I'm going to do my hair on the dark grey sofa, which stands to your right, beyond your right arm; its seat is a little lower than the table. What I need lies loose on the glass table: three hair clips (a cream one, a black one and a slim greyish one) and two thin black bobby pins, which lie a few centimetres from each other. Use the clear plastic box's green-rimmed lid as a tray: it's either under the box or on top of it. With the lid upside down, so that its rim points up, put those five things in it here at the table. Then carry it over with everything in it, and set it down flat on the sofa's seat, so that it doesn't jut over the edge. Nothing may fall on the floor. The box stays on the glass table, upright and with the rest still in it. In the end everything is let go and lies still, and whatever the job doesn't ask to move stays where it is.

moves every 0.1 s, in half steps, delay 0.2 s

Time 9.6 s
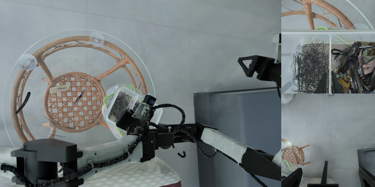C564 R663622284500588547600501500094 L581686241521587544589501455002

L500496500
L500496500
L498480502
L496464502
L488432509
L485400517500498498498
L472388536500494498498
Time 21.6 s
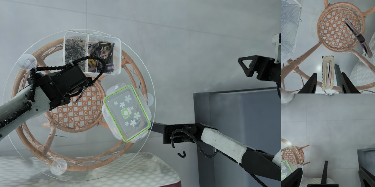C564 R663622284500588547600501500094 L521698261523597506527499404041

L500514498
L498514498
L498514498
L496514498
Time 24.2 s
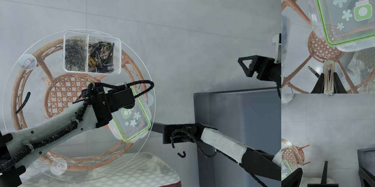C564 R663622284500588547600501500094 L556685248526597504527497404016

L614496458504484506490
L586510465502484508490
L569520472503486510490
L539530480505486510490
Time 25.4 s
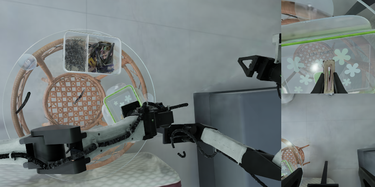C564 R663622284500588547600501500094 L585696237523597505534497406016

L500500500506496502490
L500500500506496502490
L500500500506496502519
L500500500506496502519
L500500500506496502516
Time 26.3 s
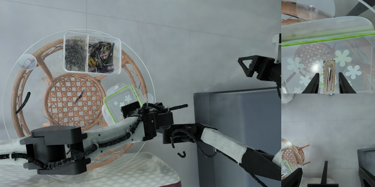C564 R663622284500588547600501500094 L585696238523597508536499407033

L500454500500494500500
L478424503500486500500
L454406504500480500500
L402418509498472502500
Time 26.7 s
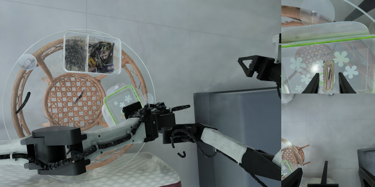C564 R663622284500588547600501500094 L587693238524597509539499408033

L367414515500466498500
L349416524501462490500
L364426533505460480500
L368446543505458478500
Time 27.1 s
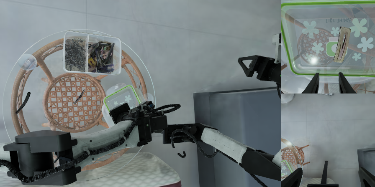C564 R663622284500588547600501500094 L565689236511599510550503414033

L366460547505458480500
L364466545505458480500
L362468541507458482500
L362468539507460482500
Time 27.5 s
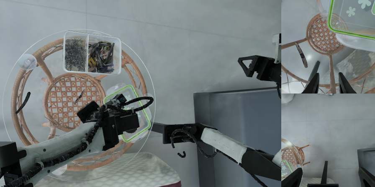C564 R663622284500588547600501500094 L539687241510599514566504425033

L358472538507460484500
L354480536507460486500
L351486532505462488500
L375502527505468490500
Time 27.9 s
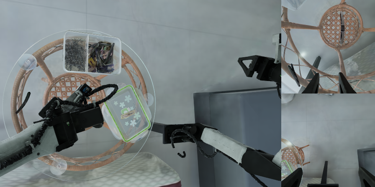C564 R663622284500588547600501500094 L514685245510598518580503441033

L395516522504474492500
L433532512504486494500
L460538508504492494500
L490528507506500492500
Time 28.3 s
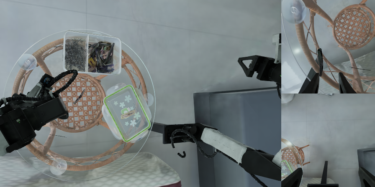C564 R663622284500588547600501500094 L495687248507598520589502455033

L505516510505502490500
L507506512505502490500
L502504508506502492500
L496504504504502496500
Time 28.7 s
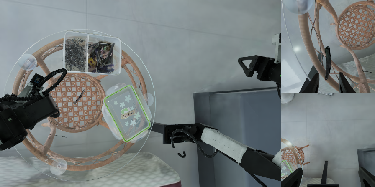C564 R663622284500588547600501500094 L495691248509597521590501456033

L494502504
L494502504
L494502504
L494502504
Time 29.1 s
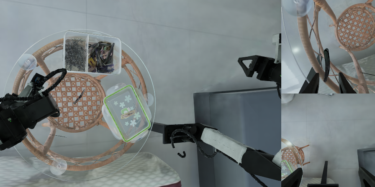C564 R663622284500588547600501500094 L495691249510597521590501456033

L494502502
L494502502
L496500504
L496498504
L496498504
L496498504
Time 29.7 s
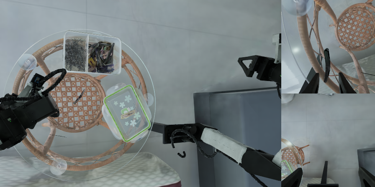C564 R663622284500588547600501500094 L495692248509597521590501456033

L496498504
L496498504
L498498502
L500496502
L502494502
L502494502
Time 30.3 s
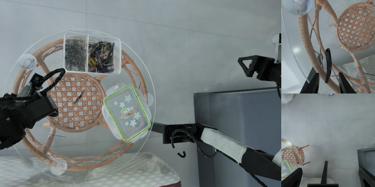C564 R663622284500588547600501500094 L494692249509597521590501456033

L500496502
L500496502
L500496502
L502494502
L502494502
L502496502
hold
L500504502
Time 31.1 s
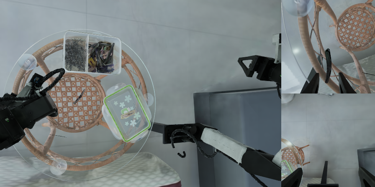C564 R663622284500588547600501500094 L494692249510597522590501455033

L500512502
L500512502
L502516502
L504516504
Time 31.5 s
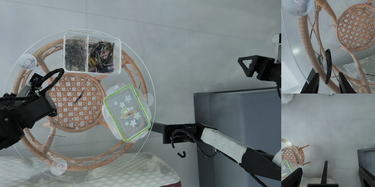C564 R663622284500588547600501500094 L494693249510597522590500455033

L502520504
L500522502
L500524500
L502522500
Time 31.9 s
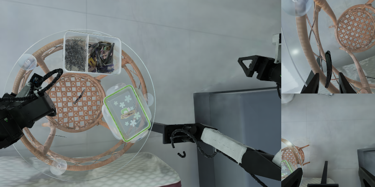C564 R663622284500588547600501500094 L494695249511597523590500456033

L502516500
L502512500
L502508500
L500508498
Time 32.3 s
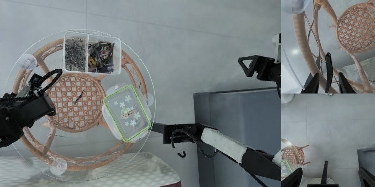C564 R663622284500588547600501500094 L494697249512597523590500456033

L498508498
L498508498
L498508498
L496508498
L498508498
L496508498
L498508498
L498508498
L498508498
L498508496
L498508496
L498506498
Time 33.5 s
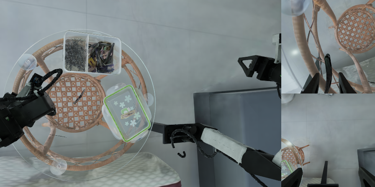C564 R663622284500588547600501500094 L495697250512597523590500455033

L498504498
L498504498
L498504498
L498504498
L498504498
L498504498
L498504498
hold
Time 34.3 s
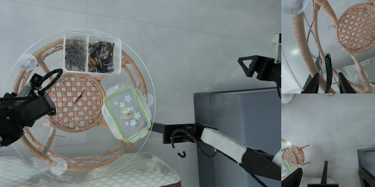C564 R663622284500588547600501500094 L494697249511597523590500455033

hold
L500502498498500500466
L500502498498500500466
L498504498498500500486
L498502498498500500494
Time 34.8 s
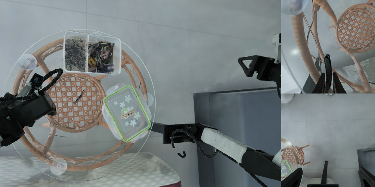C564 R663622284500588547600501500094 L495697250512597523590500455007

L498502498498500500494
L498502496498500500494
L498482496
L498460498498504500494
L512426497498508500493
L530390500500512498493
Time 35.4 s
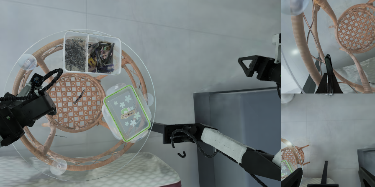C564 R663622284500588547600501500094 L494697250511597522589500455007

L568394500500518496493
L586418493498520500493
L609462484494526506493
L627488483494524508494
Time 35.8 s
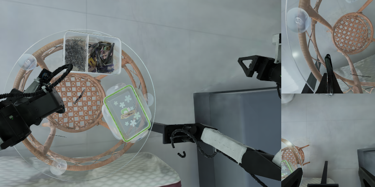C564 R663622284500588547600501500094 L504682252517596524587498450007

L642496489496524504493
L652490492498524500493
L658486498500522496493
L660488496498524496493
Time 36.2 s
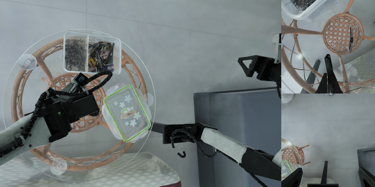C564 R663622284500588547600501500094 L525684252514597520579501439007

L656492492498526498493
L649494486496528502493
L639500483496528504493
L627506479494526506493
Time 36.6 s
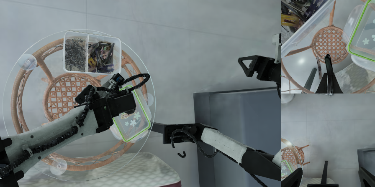C564 R663622284500588547600501500094 L553683255520596520572500431007

L599518477494524506493
L579528476492520508493
L549540473493518510493
L537546472492514508493
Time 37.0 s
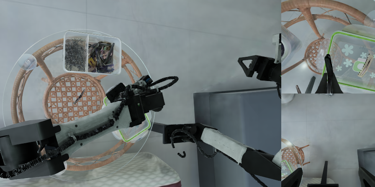C564 R663622284500588547600501500094 L573686256522595520565500424007

L517546471492512506493
L511542471492508504494
L509530474494506502494
L509526476494506500494
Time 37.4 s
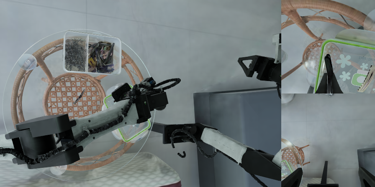C564 R663622284500588547600501500094 L576693256519597518562502422007

L509522476494506500493
L509522476494506500493
L509518476494506500493
L507518474494506500493
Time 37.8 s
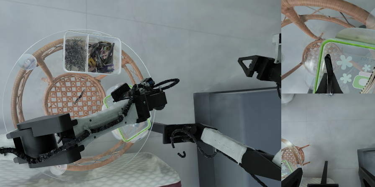C564 R663622284500588547600501500094 L577694256519596518562502422007

L507518474494506502494
L505518474494506502494
L507514474494504500493
L507514474494504500493
